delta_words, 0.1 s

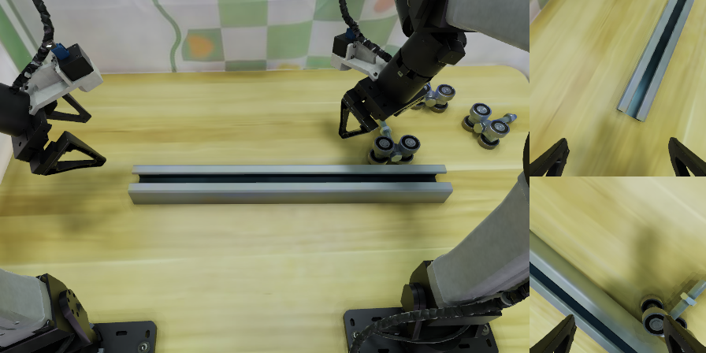R 164 452 401, -28 95 10, 76 16 63, 80. L -246 423 340, 57 78 24, 46 -6 -89, 93. Camera 554, 1 84 55, 100 -2 0

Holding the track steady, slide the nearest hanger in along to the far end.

R right 31 down 7 away 23 tipnear 4 cw 13 tipright 7 close 2 L right 20 down 26 near 6 tipaway 4 cw 15 tipright 4
